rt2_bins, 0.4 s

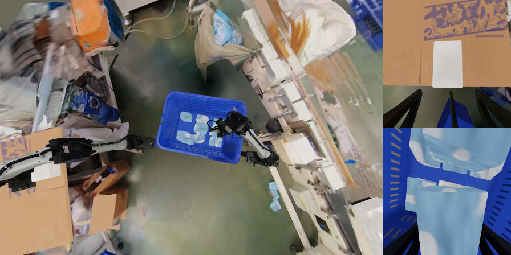R 184 -157 562, -3 25 -97, 99 17 1, 84. L -216 826 1152, -21 49 -84, 93 37 -1, 93. Camera 55 0 1753, 11 8 -99, 13 -99 -7

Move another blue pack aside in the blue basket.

0 125 128 152 132 127 127 125 200 92 141 128 128 88 0
